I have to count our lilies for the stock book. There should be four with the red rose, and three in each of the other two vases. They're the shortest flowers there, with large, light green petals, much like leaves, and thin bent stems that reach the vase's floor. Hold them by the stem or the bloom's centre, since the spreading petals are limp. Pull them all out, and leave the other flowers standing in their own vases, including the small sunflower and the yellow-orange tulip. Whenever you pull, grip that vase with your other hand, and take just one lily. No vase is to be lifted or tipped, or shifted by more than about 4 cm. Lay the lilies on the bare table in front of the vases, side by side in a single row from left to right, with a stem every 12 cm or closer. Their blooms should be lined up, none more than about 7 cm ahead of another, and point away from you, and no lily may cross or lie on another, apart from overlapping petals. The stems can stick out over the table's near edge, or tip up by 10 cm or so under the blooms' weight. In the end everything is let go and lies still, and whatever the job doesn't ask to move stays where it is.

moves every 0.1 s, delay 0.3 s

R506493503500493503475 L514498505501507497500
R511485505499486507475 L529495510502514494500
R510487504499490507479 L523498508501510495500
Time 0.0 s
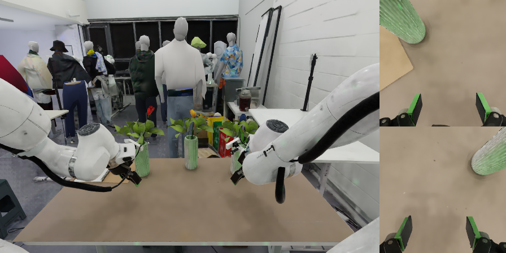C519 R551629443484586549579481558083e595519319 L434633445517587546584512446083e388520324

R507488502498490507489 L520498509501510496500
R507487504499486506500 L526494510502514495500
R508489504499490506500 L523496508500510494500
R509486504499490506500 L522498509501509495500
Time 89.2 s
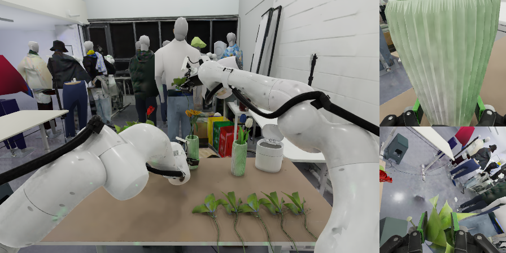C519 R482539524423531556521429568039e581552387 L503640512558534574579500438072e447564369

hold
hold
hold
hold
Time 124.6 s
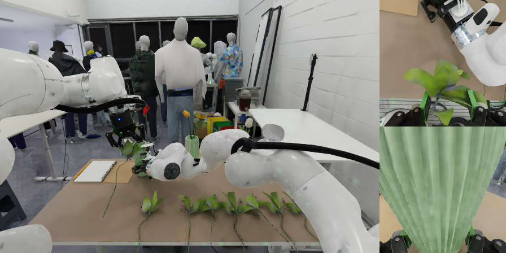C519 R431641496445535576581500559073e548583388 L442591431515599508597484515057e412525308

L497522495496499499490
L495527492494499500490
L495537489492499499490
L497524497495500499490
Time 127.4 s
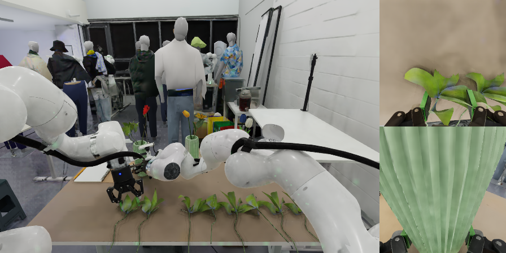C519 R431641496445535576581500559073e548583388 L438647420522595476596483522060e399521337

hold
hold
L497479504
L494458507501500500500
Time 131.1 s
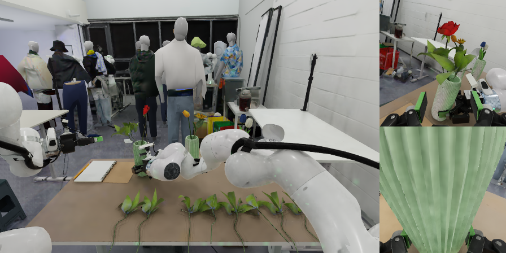C519 R431641496445535576581500559073e548583388 L396594478586501550548468418068e377525353

L506498505503501498500
L505498506504501498500
L504498504503500499500
L502499502
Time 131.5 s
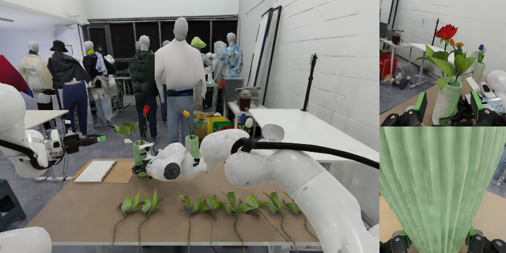C519 R431641496445535576581500559073e548583388 L398593481587496549546471416068e376527356

hold
hold
hold
hold
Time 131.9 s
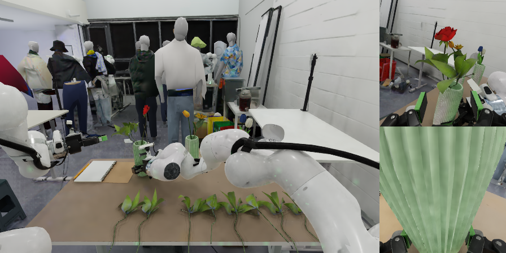C519 R431641496445535576581500559073e548583388 L400593482587493549545473415068e376527358

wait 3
L514496501
L529492501
L525493502
L521497507
L521498513
L529498517
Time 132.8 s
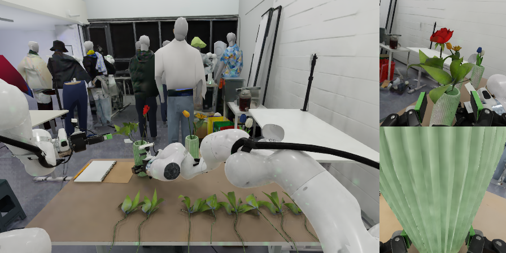C519 R431641496445535576581500559073e548583388 L407591482587493549545473415068e378526356

L526498517
L510500508500500499460
L502501503500501499460
L499500501500501500460
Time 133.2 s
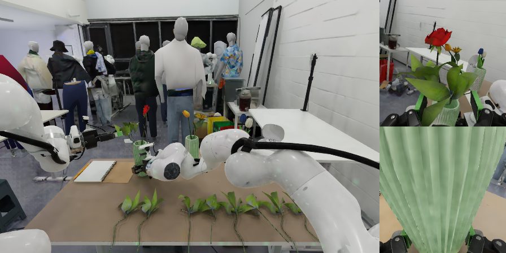C519 R431641496445535576581500559073e548583388 L417589487587494549546473415068e381526357

L500499501500501500460
L501500501500500500460
L501501501500500500460
L498486502500500500460
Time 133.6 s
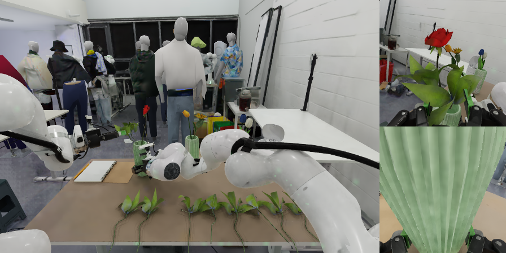C519 R431641496445535576581500559073e548583388 L419589488587493549545472415047e381527358

L494471502500500500460
L491455502
L491453500
L490451501
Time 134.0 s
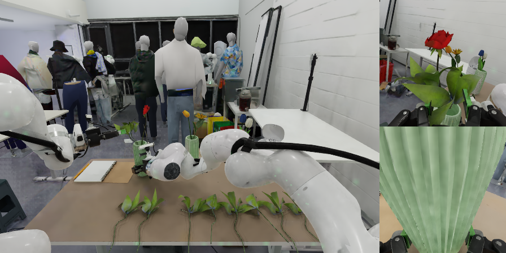C519 R431641496445535576581500559073e548583388 L419586489587493549545472415045e381526357

L488450500
L486449499
L487449499
L488449500
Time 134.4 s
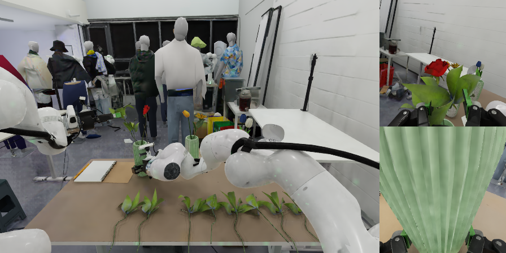C519 R431641496445535576581500559073e548583388 L414565489587493549545472415045e383523349

L488449500
L492471500
L498494500
L502506500
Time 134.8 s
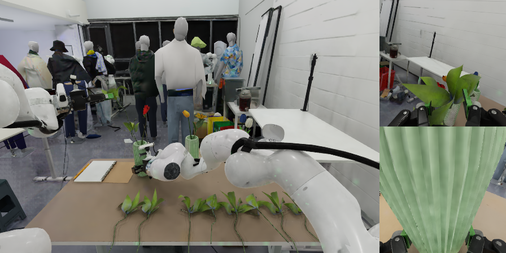C519 R431641496445535576581500559073e548583388 L409543489587493549545472415045e383522344

hold
L500497500
hold
hold
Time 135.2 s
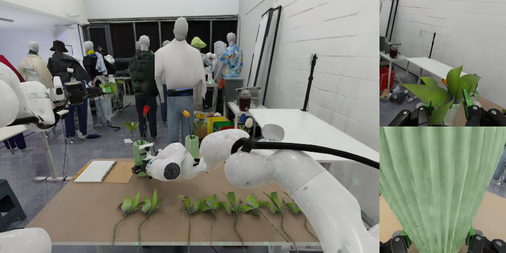C519 R431641496445535576581500559073e548583388 L408539489587493549545472415045e383522343

hold
L501508489494498504490
L502517478487495509490
L503520469484493512490
L504518469485493511490
L503522474485494510490
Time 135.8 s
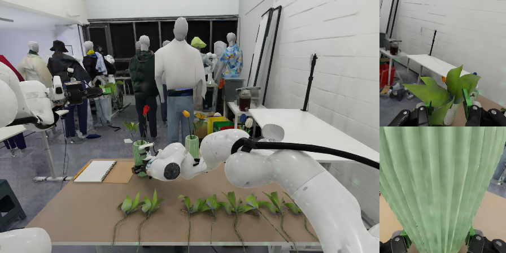C519 R431641496445535576581500559073e548583388 L408541487586499550548469418045e385521340

L502521474484494510490
L502519472484494511490
L502519471485493511490
L502521472485493511490
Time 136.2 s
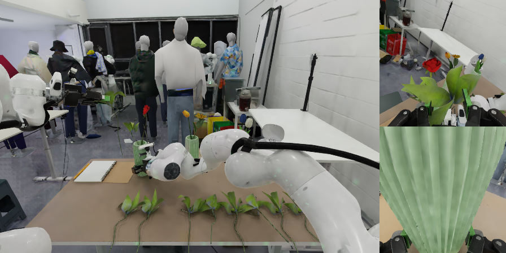C519 R431641496445535576581500559073e548583388 L409549475580525555560460431045e391520324

L502521473485494511490
L501519473485494511490
L501519472485493511490
L502520471484493511490
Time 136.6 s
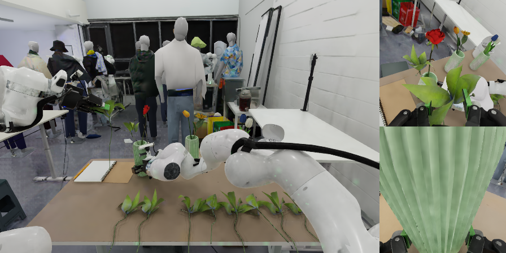C519 R431641496445535576581500559073e548583388 L410557463569549554573456447045e398521313

L501520471484494511490e510506484
L500523474485494510490e508505489
L501525475486494510490
L502516485492497506490
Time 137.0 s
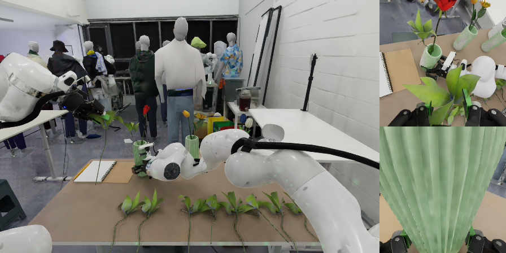C519 R431641496445535576581500559073e548583388 L411565452554571546584459464045e404524305

L500517487492497506490
L498525484489495507490
L501524485490496508490
L502522487492497507490
